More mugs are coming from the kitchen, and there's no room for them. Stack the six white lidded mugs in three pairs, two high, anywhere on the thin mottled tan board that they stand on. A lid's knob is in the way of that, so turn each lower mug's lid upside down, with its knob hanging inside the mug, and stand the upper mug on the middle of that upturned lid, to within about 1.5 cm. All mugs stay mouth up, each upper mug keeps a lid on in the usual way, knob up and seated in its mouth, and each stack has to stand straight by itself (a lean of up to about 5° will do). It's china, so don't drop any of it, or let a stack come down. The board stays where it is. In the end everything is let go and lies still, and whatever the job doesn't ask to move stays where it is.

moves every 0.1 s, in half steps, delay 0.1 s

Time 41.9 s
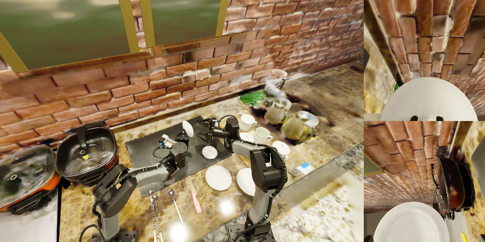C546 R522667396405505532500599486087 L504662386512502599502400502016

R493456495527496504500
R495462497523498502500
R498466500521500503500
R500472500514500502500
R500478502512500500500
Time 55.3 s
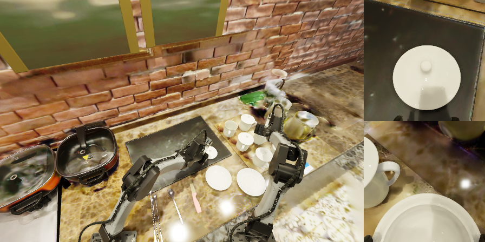C546 R636695417528565570593500463083 L538707380554565553568503427041

R386370560521478492468
R382396568523478494481
R425456551517486495489
R471500535514494498500
R500514526512498498500
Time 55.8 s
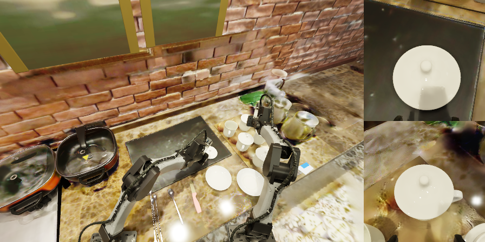C546 R615682427518558579597500478046 L538707380554565553568503427041

R511528518508500499500
R510522511
R508504509
R508490509
R507490507
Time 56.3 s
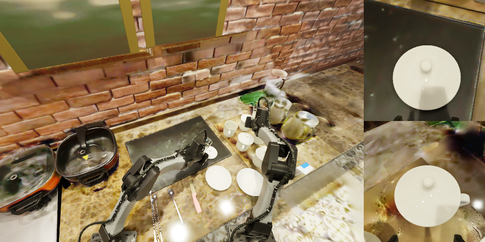C546 R615687429519556581597500478046 L538707380554565553568503427041

R507492505
R505494503
R505496503
R502496502
hold
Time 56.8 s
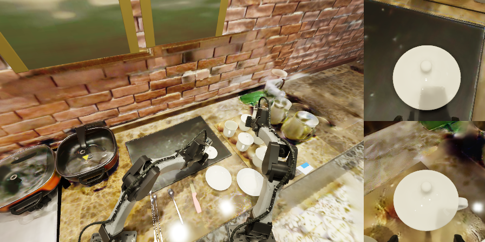C546 R616686430519554582597500478046 L538707380554565553568503427041

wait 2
R502500510 L505502505
R505502517 L512502512
R511504543 L527506528498500498500
R515500564 L539512538
R518504572 L539526542494500503500
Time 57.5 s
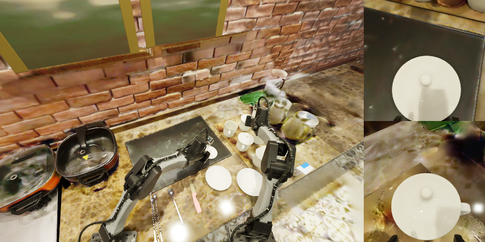C546 R617687434519554582597500478046 L542706383556563555568503427041

R515516566 L535540539491500506500
R512530545494500501500 L518550525489500508500
R507538529492500501500 L507556515489500508500
R502534514492500501500 L497550505489500506500
R502522510 L498540502493500505500
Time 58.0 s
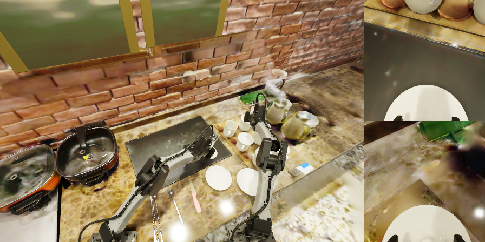C546 R620692447519553583597500478046 L550711391555563555569503427041

R501506504 L498524500494500503500
R500496502 L496514499
R500492500 L495510497
R500492500 L495508497
R500492500 L495508497
R500492500 L495508497
